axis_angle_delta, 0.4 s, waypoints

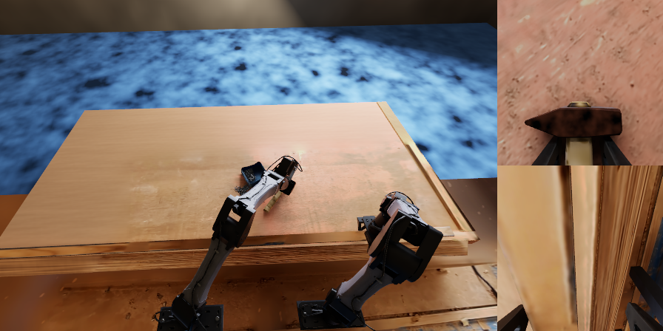R 234 -429 15, -5 3 -100, -100 0 5, 88. L 505 -151 14, 45 -35 -82, -62 -79 -1, 36. Camera -68 36 888, 62 -2 -78, -4 -100 -1

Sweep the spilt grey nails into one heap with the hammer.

right gripper: 8.8
left position: -0.5 -0.6 -0.9; rotation: -0.17 0.65 -0.74 1.0; gripper: 3.6
